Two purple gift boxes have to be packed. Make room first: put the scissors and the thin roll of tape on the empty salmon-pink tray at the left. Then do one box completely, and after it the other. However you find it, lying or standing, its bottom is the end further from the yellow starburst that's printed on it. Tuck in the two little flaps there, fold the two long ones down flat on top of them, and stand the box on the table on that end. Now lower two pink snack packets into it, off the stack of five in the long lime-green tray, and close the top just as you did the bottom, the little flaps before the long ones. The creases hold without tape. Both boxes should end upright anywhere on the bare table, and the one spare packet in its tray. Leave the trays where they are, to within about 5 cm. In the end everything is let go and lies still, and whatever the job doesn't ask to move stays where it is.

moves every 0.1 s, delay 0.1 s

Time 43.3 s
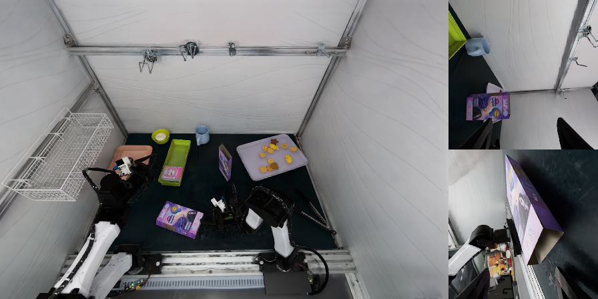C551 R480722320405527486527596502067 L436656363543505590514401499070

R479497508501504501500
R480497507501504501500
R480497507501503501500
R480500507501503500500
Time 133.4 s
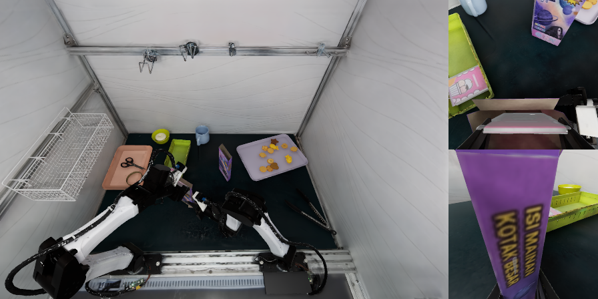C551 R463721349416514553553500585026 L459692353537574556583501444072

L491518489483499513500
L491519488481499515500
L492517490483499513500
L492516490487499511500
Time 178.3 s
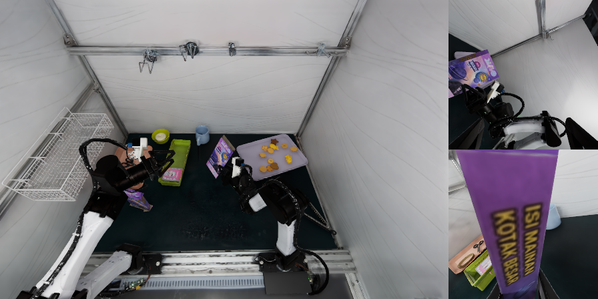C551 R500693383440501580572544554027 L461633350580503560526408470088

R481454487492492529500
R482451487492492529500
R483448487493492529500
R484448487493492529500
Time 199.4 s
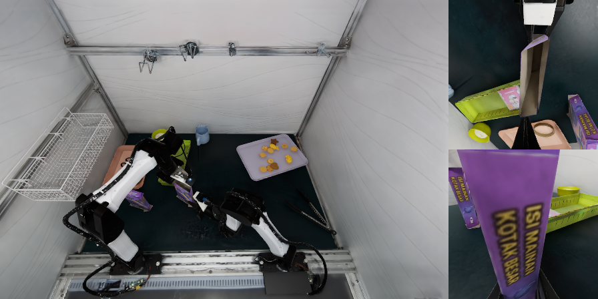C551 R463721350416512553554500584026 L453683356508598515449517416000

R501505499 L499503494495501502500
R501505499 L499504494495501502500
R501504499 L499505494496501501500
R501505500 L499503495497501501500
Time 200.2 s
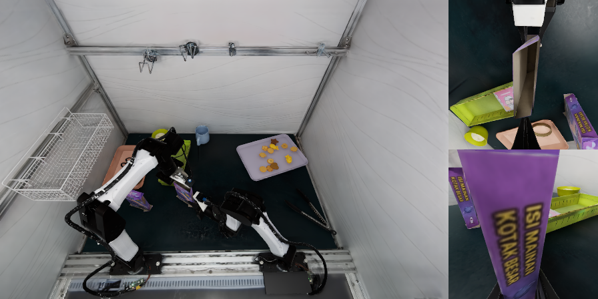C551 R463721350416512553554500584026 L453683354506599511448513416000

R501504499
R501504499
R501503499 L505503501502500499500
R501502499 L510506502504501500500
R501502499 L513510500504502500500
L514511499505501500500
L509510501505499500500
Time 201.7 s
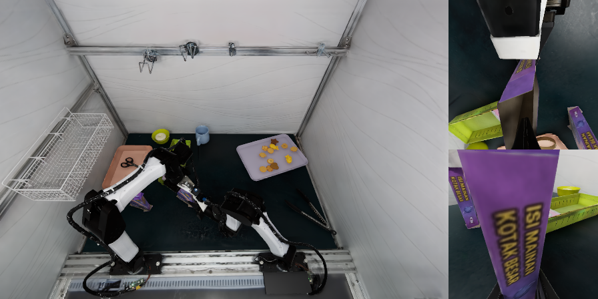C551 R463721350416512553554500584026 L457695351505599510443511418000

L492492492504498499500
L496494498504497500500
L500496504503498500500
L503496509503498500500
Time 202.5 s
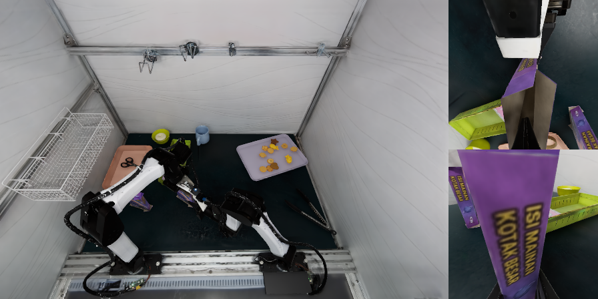C551 R463721350416512553554500584026 L458693352506599512443514419000

L505498512501498501500
L503493509
L500489506499498502500
L497482505500498501514
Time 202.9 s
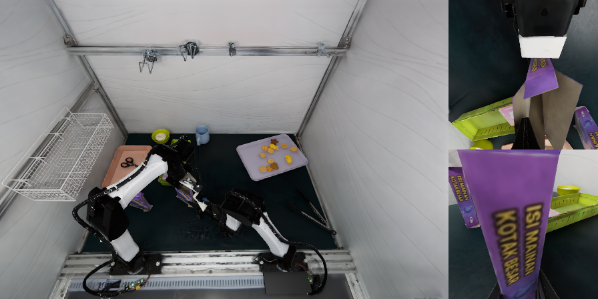C551 R463721350416512553554500584026 L460693355506599512443513419000

L495478504499498501505
L489480511499495499506
L484483517499494498500
L475490526498491497524
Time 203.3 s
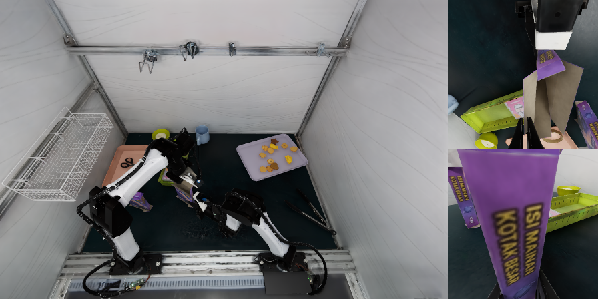C551 R463721350416512553554500584026 L460686358507599513445515418007

L472493531497490496520
L475494530497491495511
L478499532497491493520
L481503532498491492520
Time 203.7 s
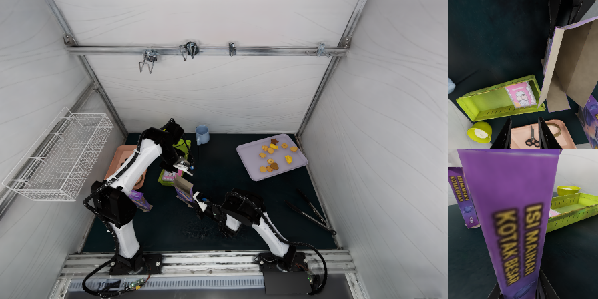C551 R463721350416512553554500584026 L453684368508599513454515413029

L481505534498491492511
L485512535498490491521
L488517536497490491520
L491520533497490491511
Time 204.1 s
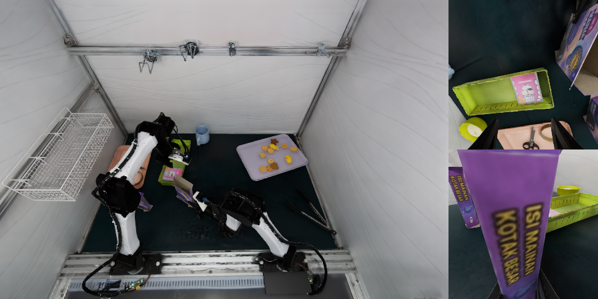C551 R463721350416512553554500584026 L446687380514598512465516408062

L496526531497490491518
L499531526496488491518
L501535526496487490510
L501524520498490492500
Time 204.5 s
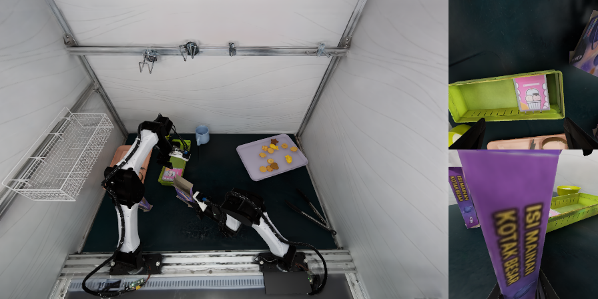C551 R463721350416512553554500584026 L444696388519598507474512404085

L501525513497490493505
L501523506496490495505
L501526503494490495500
L500527502494491496500
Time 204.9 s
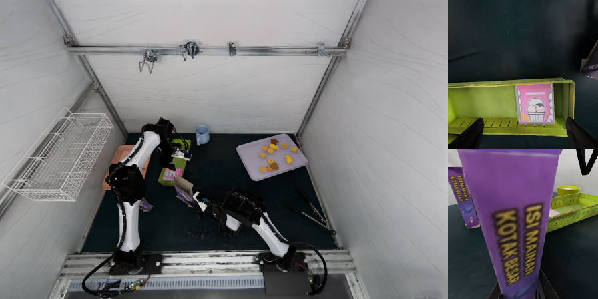C551 R463721350416512553554500584026 L445704391523597505482509402089

L500525502494492496500
L498521500495493497500
L498516500496493498500
L497514498496494498500
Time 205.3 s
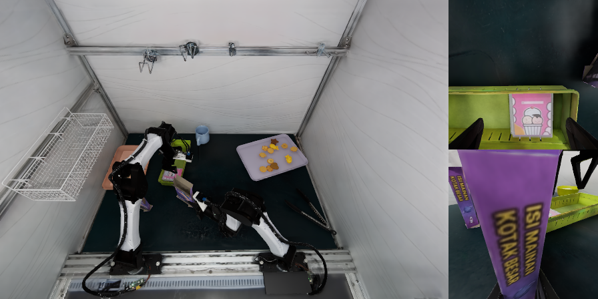C551 R463721350416512553554500584026 L445710390524597501487504401089

L497513498496494498500
L497514497495495498500
L497515497495495499500
L496513498495495499500
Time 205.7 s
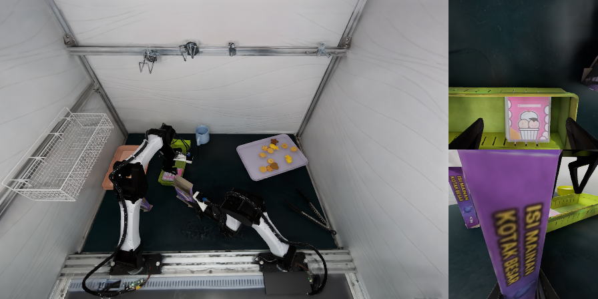C551 R463721350416512553554500584026 L445712390524597499489502401089

L496510498496496499500
L496507499497496499500
L497505499498497498500
L496504499498497498500
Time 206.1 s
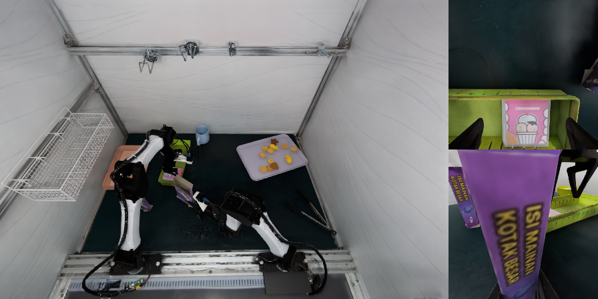C551 R463721349416512553554500584026 L445715389524597497491499400089

L496504499498497498500
L497504499498497499500
L499503499
L501503499
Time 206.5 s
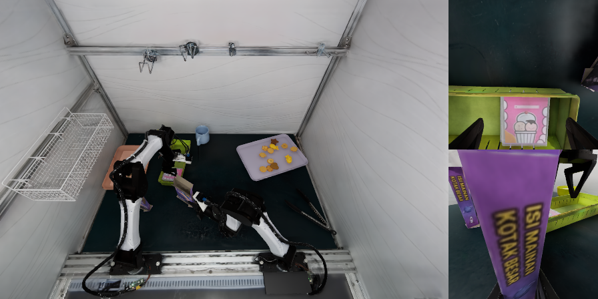C551 R463721349416512553554500584026 L444715389525597497493498400089

L501502500
hold
hold
hold
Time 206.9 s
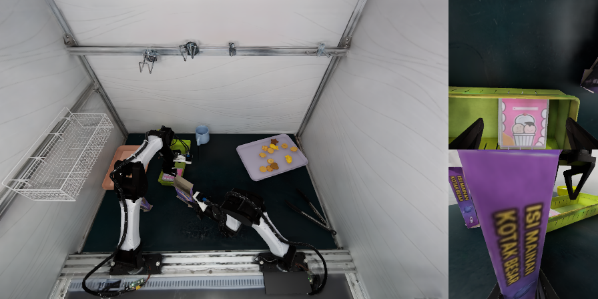C551 R463721349416512553554500584026 L444716389525597495494497400089

L501498501
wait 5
L494502502502501500500
L488505504
L479510504502502500500
L471512505502503500500
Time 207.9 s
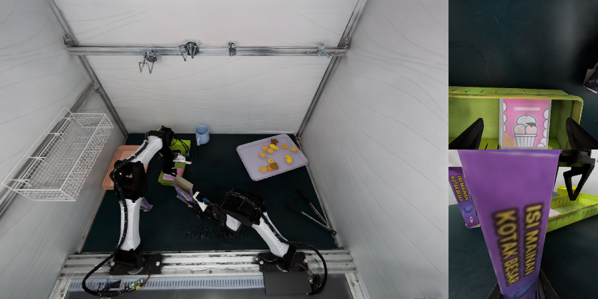C551 R463721349416512553554500584026 L443717389525597497494498400089

L476510503501503500500
L483513502501504500500
L491518500501504500500
L495518498500504500500
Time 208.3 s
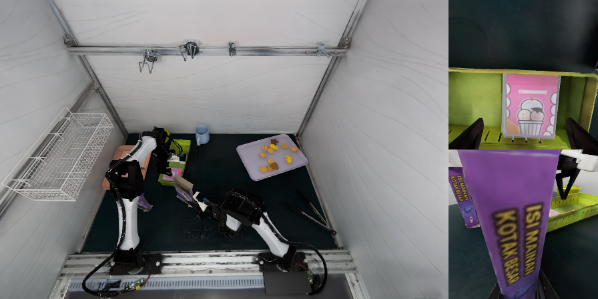C551 R463721349416512553554500584026 L436719391526597499494500400089

L496519498
L496516499
L496514498
L496513497499501500500
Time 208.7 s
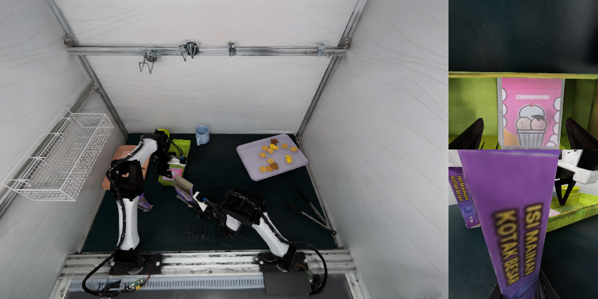C551 R463721349416512553554500584026 L436723391525597498491500400089

L497512498
L497513498
L497514497
L496514495497501500500
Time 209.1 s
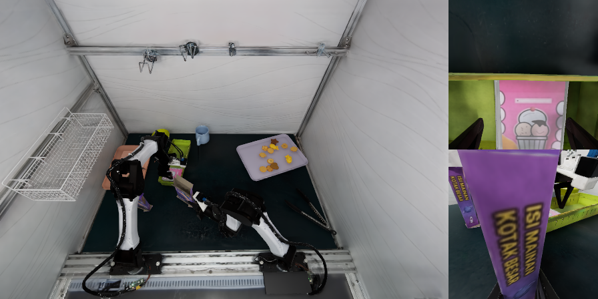C551 R463721349416512553554500584026 L436726391525597498491501400089

L496514495497501500500
L496511495
L496508495
L496505496
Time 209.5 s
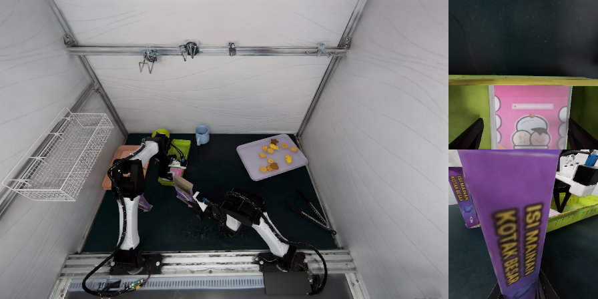C551 R463721349416512553554500584026 L436728390525597497491499400089

L497505496
L497504496
L497504496
L497504496
L498503498
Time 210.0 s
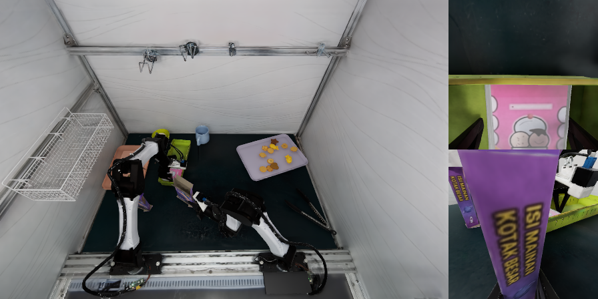C551 R463721349416512553554500584026 L435729390525597496491498400089

L499501499
L500500500
hold
hold
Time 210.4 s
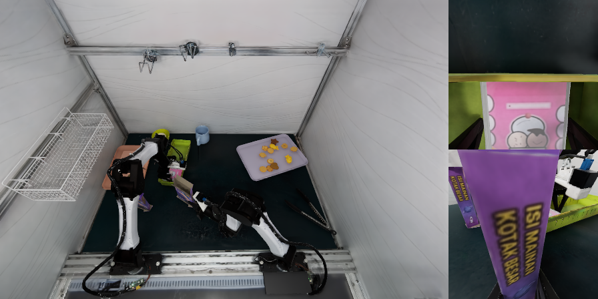C551 R463721349416512553554500584026 L435730389525597496490498400089

L500500500500500500495
L500500500500500500495
L500500500500500500492
L500500500500500500492
L500500500500500500492
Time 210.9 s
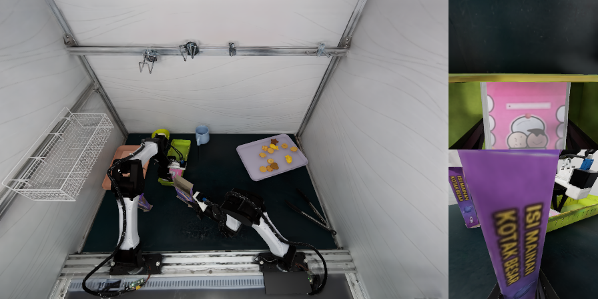C551 R463721349416512553554500584026 L435730389525597496490498400081

L500500500500500500492
L500500500500500500492
L500500500500500500492
L500500500500500500492
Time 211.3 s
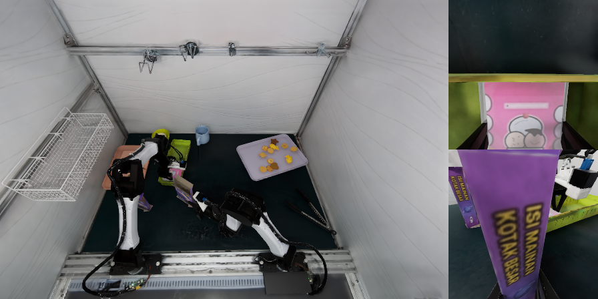C551 R463721349416512553554500584026 L435730389525597496490498400072

L500500500500500500495
L500500500500500500495
L500500500500500500506
hold
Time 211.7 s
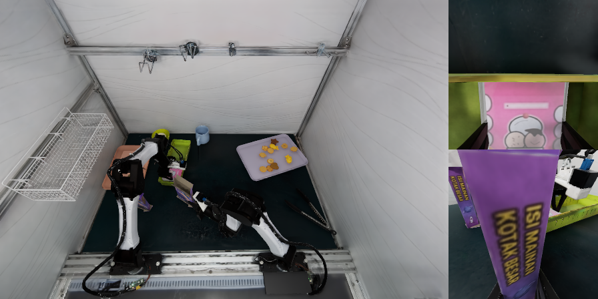C551 R463721349416512553554500584026 L435730389525597496490498400072

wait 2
L500500500500500500514
L500500500500500500512
L500500500500500500508
hold
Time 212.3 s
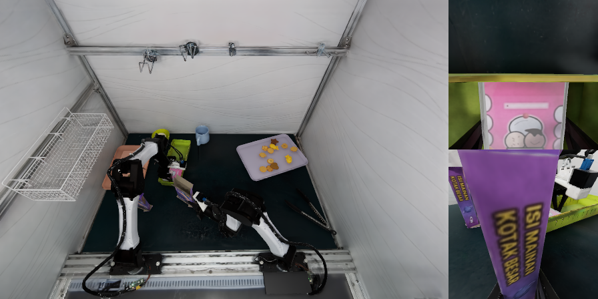C551 R463721349416512553554500584026 L435730389525597496490498400083

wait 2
L505497499
L509494498
L515493498
L519492499
L518492499
L519493500
L517493501
